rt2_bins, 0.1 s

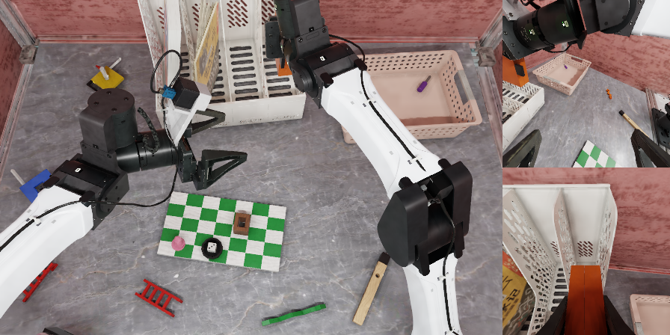R 595 -60 236, 86 11 -49, 12 -99 0, 32. L 336 40 258, 33 -91 -26, -89 -39 25, 93. Camera 12 -6 847, 42 1 -91, 2 -100 -1

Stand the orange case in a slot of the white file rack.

0 128 129 118 128 128 129 255 128 128 128 128 128 128 0
